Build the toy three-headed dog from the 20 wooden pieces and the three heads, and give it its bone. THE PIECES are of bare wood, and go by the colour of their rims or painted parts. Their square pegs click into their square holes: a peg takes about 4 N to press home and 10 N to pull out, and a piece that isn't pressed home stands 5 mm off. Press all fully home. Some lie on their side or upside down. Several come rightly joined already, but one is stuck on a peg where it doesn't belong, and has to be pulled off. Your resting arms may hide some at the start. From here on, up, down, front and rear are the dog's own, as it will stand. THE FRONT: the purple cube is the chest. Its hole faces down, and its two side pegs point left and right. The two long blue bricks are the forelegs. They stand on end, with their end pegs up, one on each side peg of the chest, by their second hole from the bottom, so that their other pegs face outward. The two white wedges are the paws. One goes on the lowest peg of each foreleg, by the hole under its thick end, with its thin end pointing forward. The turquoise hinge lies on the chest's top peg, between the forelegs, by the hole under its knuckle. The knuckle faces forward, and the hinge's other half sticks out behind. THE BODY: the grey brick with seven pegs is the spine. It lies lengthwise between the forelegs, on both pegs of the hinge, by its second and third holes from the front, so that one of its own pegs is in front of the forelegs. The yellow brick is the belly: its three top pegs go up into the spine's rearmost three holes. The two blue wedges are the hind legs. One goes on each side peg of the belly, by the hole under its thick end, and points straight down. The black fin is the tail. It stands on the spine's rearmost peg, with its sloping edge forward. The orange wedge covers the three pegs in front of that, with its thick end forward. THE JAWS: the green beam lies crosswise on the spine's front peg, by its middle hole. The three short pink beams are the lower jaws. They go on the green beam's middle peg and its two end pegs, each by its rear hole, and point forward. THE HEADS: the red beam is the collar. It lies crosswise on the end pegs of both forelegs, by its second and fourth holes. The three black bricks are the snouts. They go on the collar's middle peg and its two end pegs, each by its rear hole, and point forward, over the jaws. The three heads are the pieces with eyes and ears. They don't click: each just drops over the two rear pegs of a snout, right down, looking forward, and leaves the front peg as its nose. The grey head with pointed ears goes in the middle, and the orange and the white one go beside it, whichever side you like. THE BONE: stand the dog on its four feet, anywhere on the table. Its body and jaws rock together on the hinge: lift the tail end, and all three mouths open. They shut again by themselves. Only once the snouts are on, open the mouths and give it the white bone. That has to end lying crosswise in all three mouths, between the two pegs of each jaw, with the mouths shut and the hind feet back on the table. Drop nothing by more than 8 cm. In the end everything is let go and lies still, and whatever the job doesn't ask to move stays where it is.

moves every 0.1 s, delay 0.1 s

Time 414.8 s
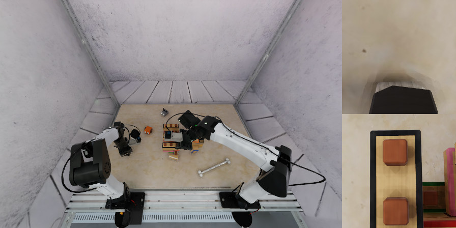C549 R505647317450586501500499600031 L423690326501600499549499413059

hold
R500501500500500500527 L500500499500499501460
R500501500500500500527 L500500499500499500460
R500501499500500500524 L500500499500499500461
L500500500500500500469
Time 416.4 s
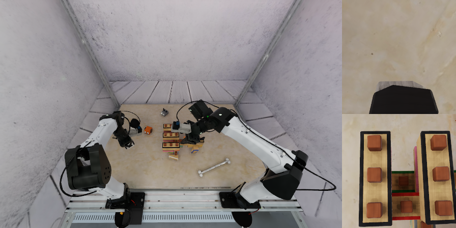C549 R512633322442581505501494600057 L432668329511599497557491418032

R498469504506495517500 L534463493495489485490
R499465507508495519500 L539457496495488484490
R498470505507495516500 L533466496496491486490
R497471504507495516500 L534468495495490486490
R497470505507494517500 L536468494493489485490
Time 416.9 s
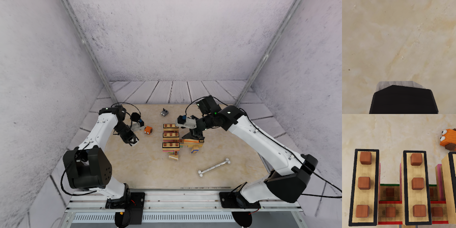C549 R513625326430571508500489599057 L442657329524597495564480426032

R499467507507495519500 L540462497494488483490
R496465509508495520500 L543460498494487482490
R490466508509494521500 L544461497493486481490
R487468507509494520500 L543464497492486481490
R490474504507495516500 L544464497492486480490
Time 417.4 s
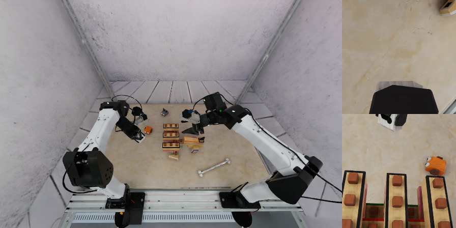C549 R512619330419558509499483599057 L455646329540592495569467435032

R494478501505497512500 L545463498492486480490
R497482498504498508500 L542464499493487481490
R498485497503498506500 L544464500494486480490
R500486496502499505500 L545464501493485480490
R500486496502499505500 L541466501495487481490
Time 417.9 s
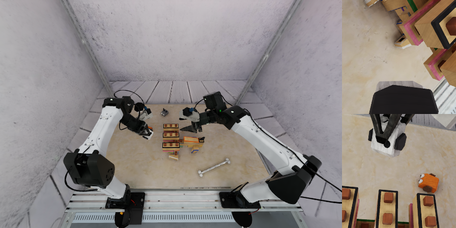C549 R510616332414551509498479598057 L469637329556583495571450450032

R500488496502499504500 L543462504497486480490
R500492498501499503500 L544460505499485479490
L540461504500487480490
R500502501 L540463502500488480490
R500503501 L538467503499488480490
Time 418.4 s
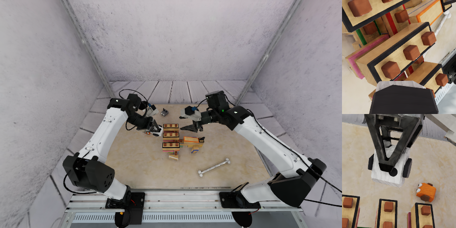C549 R510612331412546509498477597057 L483629329569572500568435466032

R500503501 L537470504499489481490
R500503501 L529471505501492484490
R500503501 L525472506502493485490
R500502501 L522475505502494486490
R500502501 L521477502502495487490
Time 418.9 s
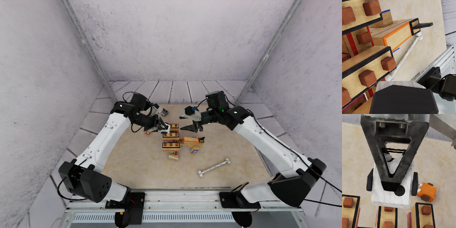C549 R510612331412546509498477597057 L493626330578563506562425479032

R500502501 L520476501503496488490
L518475501505497488490
L516476501505498489490
L515476501505498489490
L515476501505498489490
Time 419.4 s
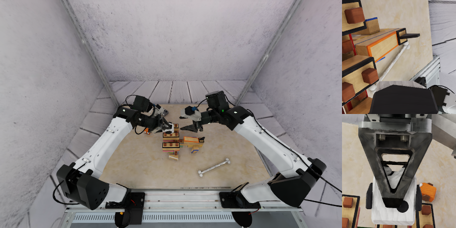C549 R510612331412546509498477597057 L498625331581558510558420486032

L514477499505499490490
L511477499506500492490
L508477499507501493490
L506478499507502494490
L505479498507502494490
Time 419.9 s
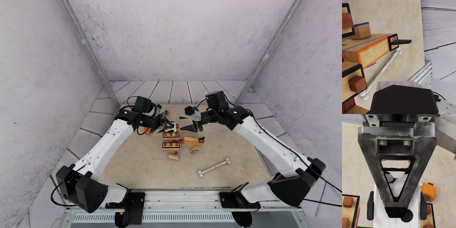C549 R510612331412547509498477597057 L500624331583555512556418489032

L505480498507502494490
L505480498507503494490
L504483497506503495490
L503488498504502497490
L502493499502501498490
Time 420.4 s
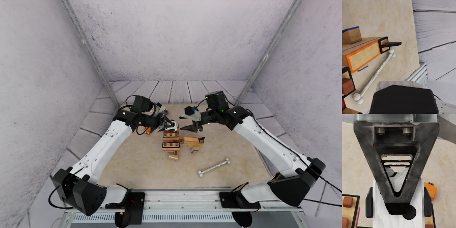C549 R510613331412547509498477597057 L501620331585551513552416484032

L501496500
L500497500
hold
hold
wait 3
R494502500500500499527
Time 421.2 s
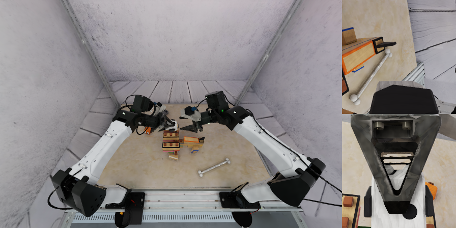C549 R510613331412547509498478597057 L502619331586549513551416483032

R487505499500500498527
R481508500500500498514
R477508501
R482502502
R484500504503502502500
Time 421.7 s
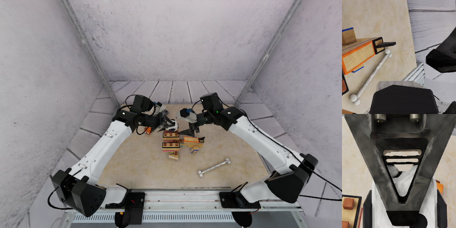C549 R506617331414550507496480598083 L502619331586549513551416483032

R485500504503502502500
R484502503502502502500
R487504503
R489505503
R489504503
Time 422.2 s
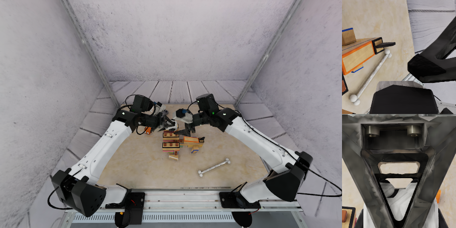C549 R502618332413549509497478598083 L502619331586549513551416483032

R488504501
R487505501
R488505501
R491504501
R493502500
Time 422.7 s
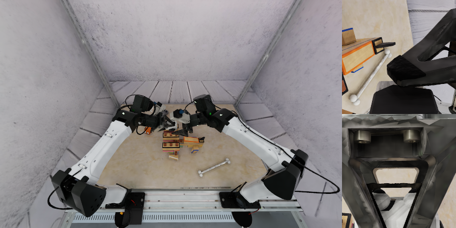C549 R499619332413549509498478598083 L502619331586549513551416483032

R494501500
R495501499
R495501499
R495501499
R496500500
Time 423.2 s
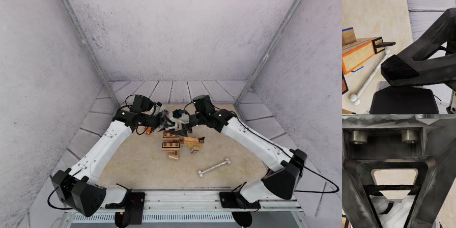C549 R499619332413549509498478598083 L502619331586549513551416483032

R498500501
R499500501
hold
hold
hold
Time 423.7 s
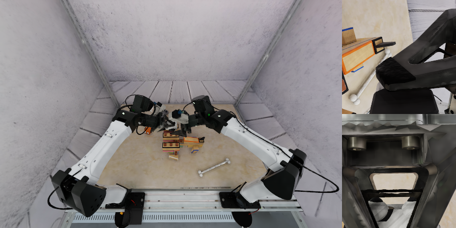C549 R498619332413548510499477597083 L502619331586549513551416483032

R510495499
R518491499
R524488498
R522486496
R521481492
R518478489502497502500
R517477490503497502500
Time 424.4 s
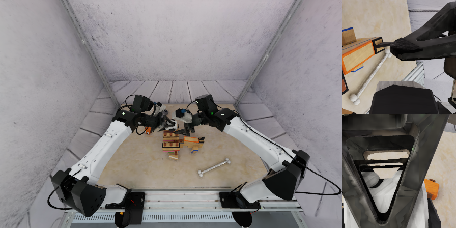C549 R503620334414550511500479598083 L502619331586549513551416483032

R516477491503498502500
R515477491503497502500
R515478491502497503500
R514478491502497503500
R513479491502498503500
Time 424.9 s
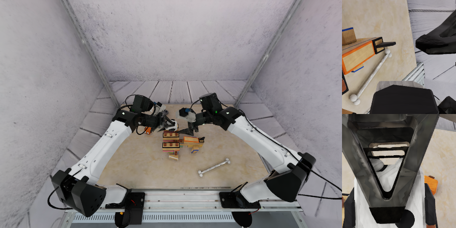C549 R507618333415551510500479598083 L502619331586549513551416483032

R510479490502498503500
R508480491503498503500
R507481492503498503500
R506482493503498503500
R506482493502498503500
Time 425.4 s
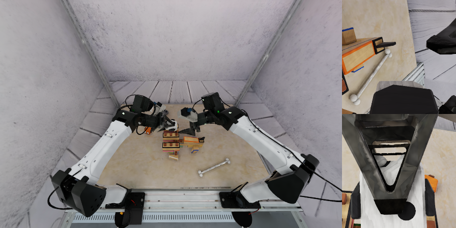C549 R508617333414551510500479598083 L502619331586549513551416483032

R506482493502498503500
R505484494502498502500
R503489495
R501497497
R501503499
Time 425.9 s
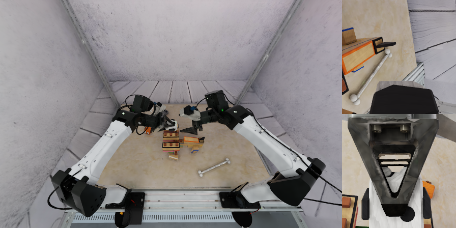C549 R510612331413548510498476597083 L502619331586549513551416483032

R500504501
R500503502
R500503502
R500503502
R499503502
R499503501
R499502501
R499503501
R499502501
R489507502500500498500
R480511502500500497500
R477513504500501496500
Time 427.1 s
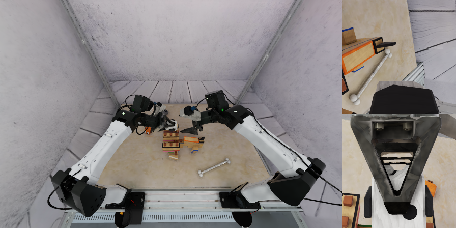C549 R509613331413549509498478597083 L502619331586549513551416483032

R477510504501502497500
R482504506502503499500
R485500507503503500500
R488500507502503501500
R488501507502502501500
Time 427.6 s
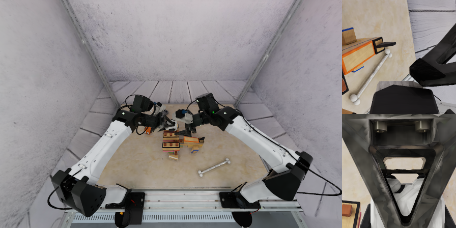C549 R503618331415552508496479598083 L502619331586549513551416483032

R488501506
R488503505
R488503504
R489503504
R491503504
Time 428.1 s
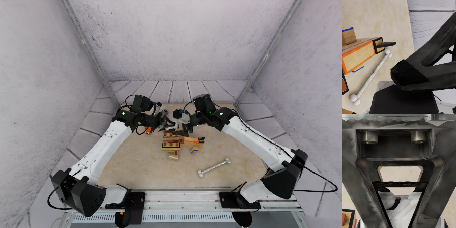C549 R500619331415552508496478598083 L502619331586549513551416483032

R494502503
R495502503
R496501503
R496502502
R496502502
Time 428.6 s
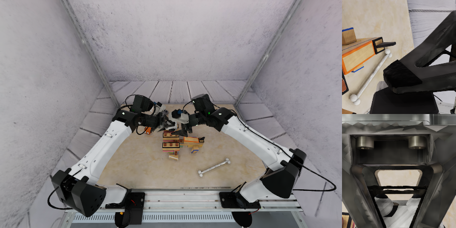C549 R499619332415551509497478597083 L502619331586549513551416483032

R496502502
R498502502
R499502502
hold
hold
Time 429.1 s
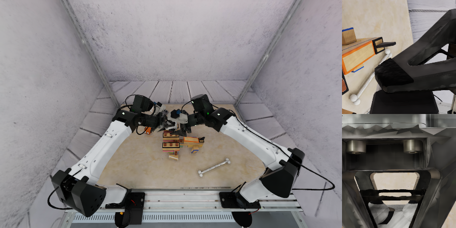C549 R498619333415552510498477597083 L502619331586549513551416483032

hold
hold
R500500499500500500460
R500500499500500500460
R500500499500500500460
R500500500500500500460
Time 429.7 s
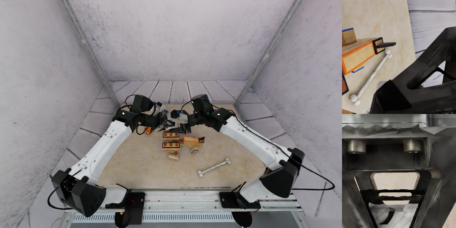C549 R498619332415552510498478597058 L502619331586549514551416483032

R500500500500500500460
R500500500500500500460
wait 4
L500500500500500500521
L500501500500500500521
L500501500500500500519
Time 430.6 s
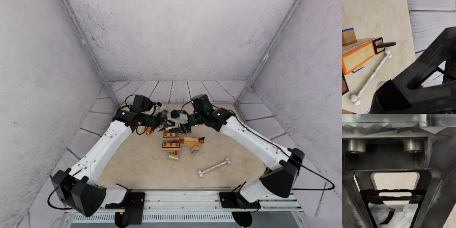C549 R498619333415552510498477597058 L502619331586549514551416483042

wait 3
L493497500
L485493500
L481490497
L479487496
L480488492499501501500
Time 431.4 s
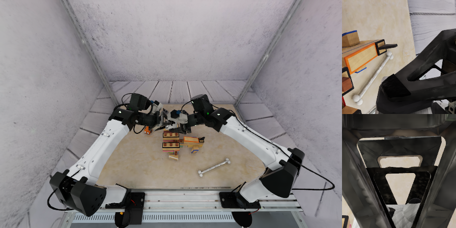C549 R498620333415552510498477597058 L498617332585550516552416483052

L481488489
L477486486500497503500
L473485483501493505500
L470491480504488508500
L468499482505484511500
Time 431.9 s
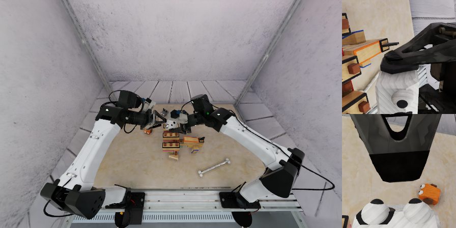C549 R498620333415552510498477597058 L489610329583551521555418483052

L467517485505481513500
L466534489502479514500
L468546495501479513500
L471546501502480512500
L475540504503482510500
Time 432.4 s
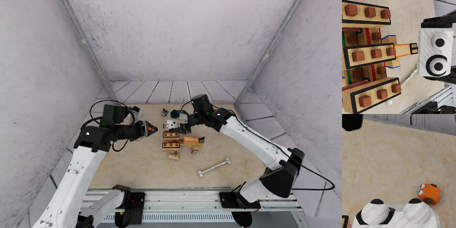C549 R498620333415552510498477597058 L477617318568560543569429489052

L480534507504485508500
L484528508504488506500
L488524508503491504500
L491520508502493503500
L493517507502494503500
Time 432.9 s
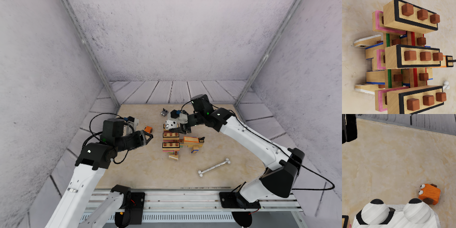C549 R498620333415552510498477597058 L472627318558562553575434496052

L494515506501495503500
L494514505501495502500
L495514505500496502500
L495515504500496502500
L496514504500496502500
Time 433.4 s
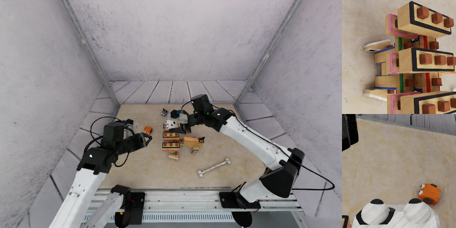C549 R498620333415552510498477597058 L470631318554562557577436497052

L497512504500497502500
L498509504
L499507505
L499508504
L499508504
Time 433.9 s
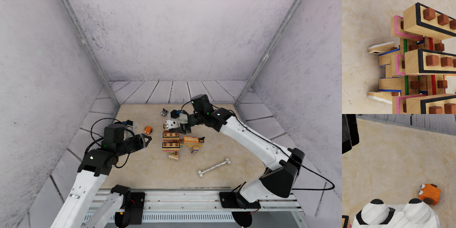C549 R498620333415552510498477597058 L469632318553562558577437498052

L499508503
L499507503
L500504502
L500502502
hold
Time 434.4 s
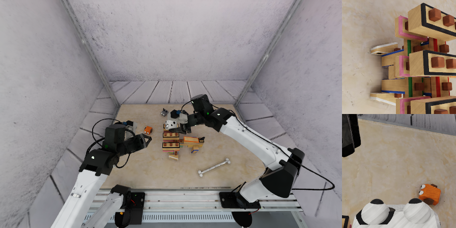C549 R498619332415552510498478597058 L469633319552563559578437499052

hold
R502498493497501493490
R505496486495502487490
R507498481493503482490
R511505478492504479490
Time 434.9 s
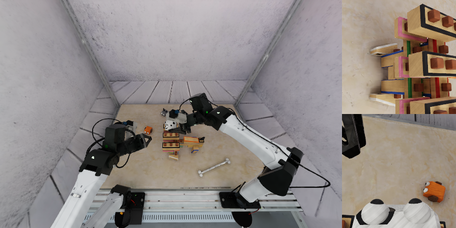C549 R497618331417556508496480598058 L469633319551562559578437499052

R515518477490506475490
R518528478488507473490
R518535478489507473490
R519535480490506475490
R518528485493506479490
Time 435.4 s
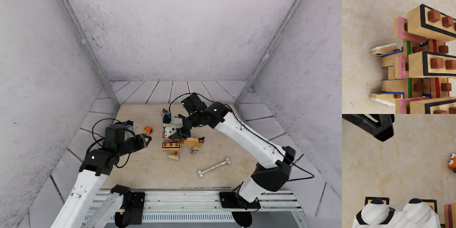C549 R498623322434575503495492600058 L469633319551562559578437499052

R515522491496505485490
R512518496498504489490
R510516497499503492490
R509517496499502493490
R508515496500502494490
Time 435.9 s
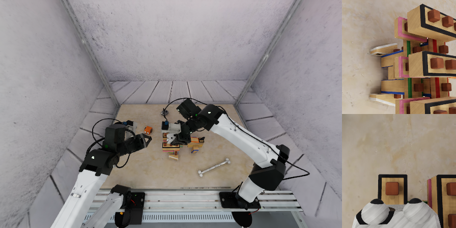C549 R501631318445583500498499600058 L469633319551562559578437499052

R506510498501502496490
R505506499502502497490
R505504499502501498490
R505502499503501498490
R505499499503501498490
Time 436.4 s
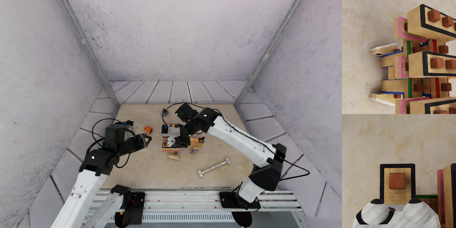C549 R502637317449586497499502600058 L469633319551562559578437499052

R504496499503501499490
R504494499503501499490
R505494500503501499490
R505494499503501499490
R505494499
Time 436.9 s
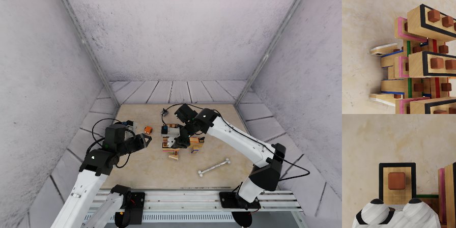C549 R501638318449586498499502600058 L469633319551562559578437499052

R504494499
R503496499
R502500499
R502501499
R501501499
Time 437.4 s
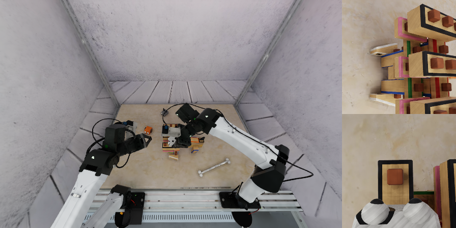C549 R502636318449586501500499600058 L469633319551562559578437499052

hold
hold
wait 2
R500503500500499498490
R500506500500499496490
R500507500500499496490
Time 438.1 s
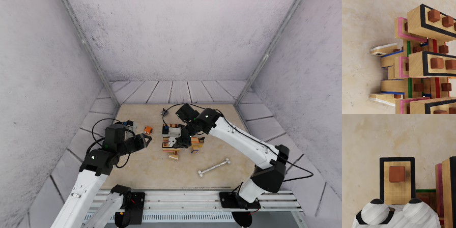C549 R503637317451587500500500600058 L469633319551562559578437499052

R498506501
R498507503
R497506504
R497506504
R497506504
R497506503
R497505503
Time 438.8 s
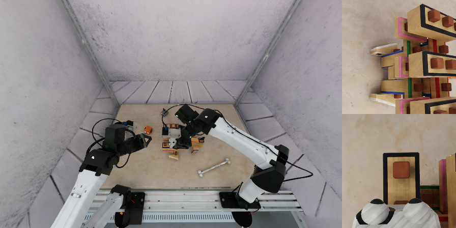C549 R503637316452588500500500600058 L469633319551562559578437499052

R498503503
R498501502
hold
hold
hold
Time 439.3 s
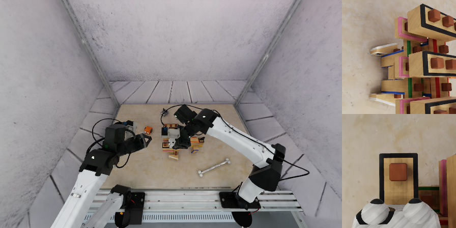C549 R503639317453588500499500600058 L469633319551562559578437499052

R499500501
R499501502
R499501502
R499502502
R499502501
R499502501
R500502501
R500503501
R500503500
R501503500
R501504499
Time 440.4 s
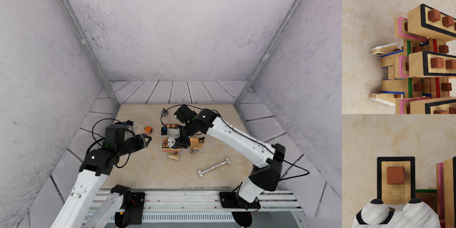C549 R502639318453588500499499600058 L469633319551562559578437499052

R501504499
R501504499
R501503500
R501505500
R501507500
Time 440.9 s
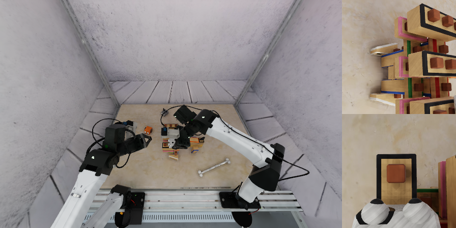C549 R502640317453588500499500600058 L469633319551562559578437499052

R501509500
R501509499
R501509500
R501509500
R501509500498501498490
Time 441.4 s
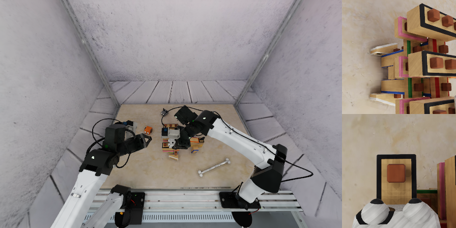C549 R502640317452588501499498600058 L469633319551562559578437499052

R501509500498501498490
R501509500498501498490
R501509500
R501509500498500497490
R501509500498500497490
R501509500498500497490
R502509500498501497490
R502509500498501497490
R501509500498500497490
R502500501498501498490
R503491502498502498490
R503491501
R502491500
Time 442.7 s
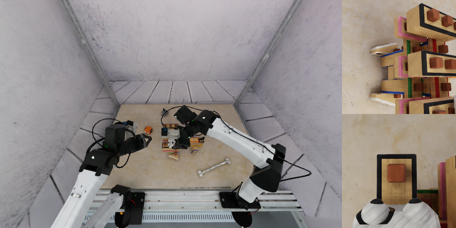C549 R502640317453588500499500600058 L469633319551562559578437499052

R502492499
R501493499
R501495499
R501496499
R501496500
R501495500
R500491500
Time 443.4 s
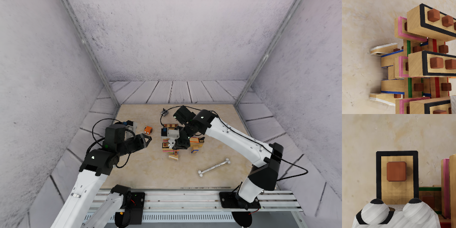C549 R503642317455589499499501600058 L469633319551562559578437499052

R501489500502500503490
R501488500502500503490
R500488500502500503490
R500488500502500503490
R500488500502500503490
R500489500502500503490
R500489500502500503490
R500492500
R500495500
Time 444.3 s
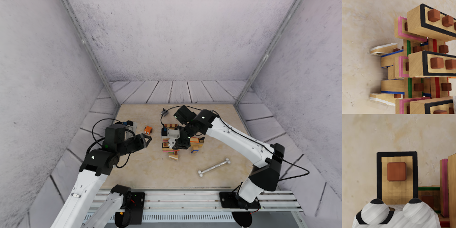C549 R503640317454589500500500600058 L469633319551562559578437499052

R499498500
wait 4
R499501501
R499501501
R499502501
R499503501
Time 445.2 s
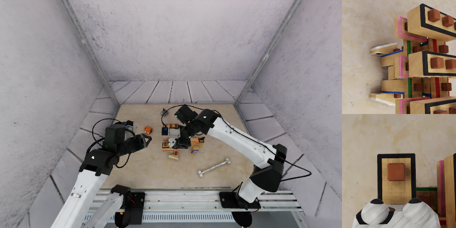C549 R503639317452588501500499600058 L469633319551562559578437499052

R499503500
R500503500
R500504500
R500504500
R500504500
R500505500
R501505500
R501506499
R501506499
R501505499
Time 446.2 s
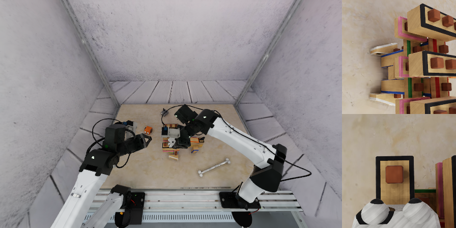C549 R503639318452588501500499600058 L469633319551562559578437499052

R500504500
R500504500
R501507499
R501509499
R501510499
